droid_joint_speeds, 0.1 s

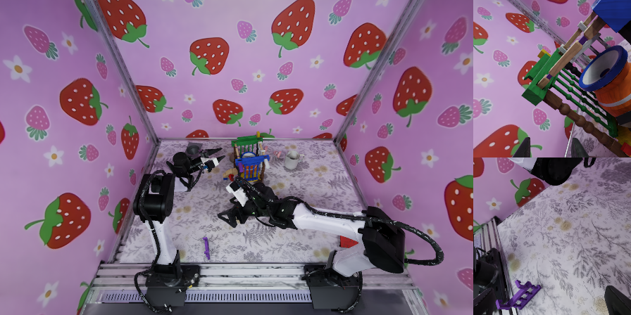R joints 58 86 52 5 -15 18, 201 96 185, 23 85 -47, 81 -44 -39, 93. L joints -3 113 55 69 59 44, 453 131 220, 44 -89 10, -50 -34 -79, 34. Camera -124 55 882, 64 0 -77, 0 -100 -1

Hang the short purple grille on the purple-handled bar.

[0.14, 0.17, -0.20, 0.32, -0.22, -0.52, 0.00, 0.00, 0.00, 0.00, 0.00, 0.00, 0.00, 0.64]
